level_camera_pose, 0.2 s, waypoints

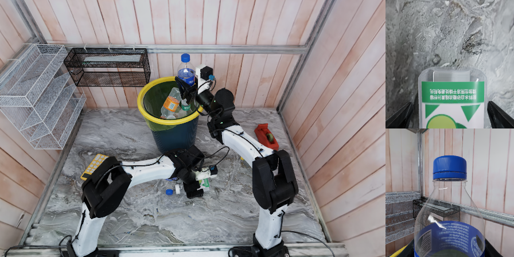R -25 456 619, -66 -35 67, 71 -1 70, 56. L 29 854 391, 40 91 7, 20 -2 -98, 90. Camera 874, 1 77 64, 100 -1 0
R494614405434465567571499570056 L507713348540591507520498402090

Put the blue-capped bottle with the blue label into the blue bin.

R493619406433468567571500571091 L507715348539592508521499402048
